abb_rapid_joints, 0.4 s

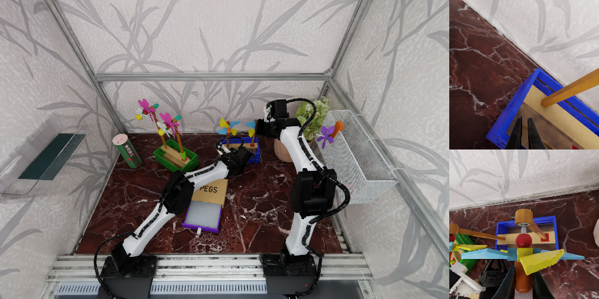R joints 6 108 104 -42 -13 16, 507 -219 257, 65 28 -71, 4 -94 -34, 17. L joints -49 153 132 -27 -57 -74, 511 -67 93, 87 28 -41, 46 -76 46, 4. Camera -134 -61 878, 65 0 -76, -1 -100 0
T_ROB_R: MoveAbsJ [5.7,107.9,103.6,-42.5,-13.3,15.9], vmax, fine, tool0;
T_ROB_R: g_MoveTo 17.3;
T_ROB_L: MoveAbsJ [-48.9,153.3,132.2,-27.1,-57.4,-73.8], vmax, fine, tool0;
T_ROB_L: g_MoveTo 4.0;

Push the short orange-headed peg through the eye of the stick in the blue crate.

T_ROB_R: MoveAbsJ [5.4,110.4,106.7,-40.5,-12.9,15.8], vmax, fine, tool0;
T_ROB_R: g_MoveTo 0.0;
T_ROB_L: MoveAbsJ [-48.8,154.9,131.4,-29.0,-55.1,-74.0], vmax, fine, tool0;
T_ROB_L: g_MoveTo 4.3;
